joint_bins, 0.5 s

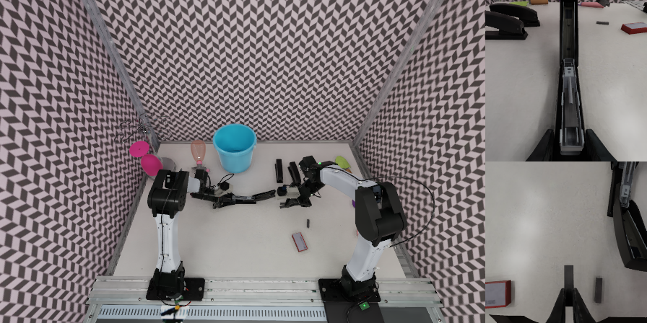R joints 16 106 73 -55 -34 -84, 301 -122 83, -13 54 -83, 98 19 -3, 8. L joints -5 128 66 -16 67 76, 365 115 12, -1 -92 -38, -100 0 2, 32. Camera -120 53 885, 64 2 -77, 1 -100 -2

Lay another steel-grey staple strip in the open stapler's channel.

166 145 157 145 143 185 9 128 128 128 128 128 128 52
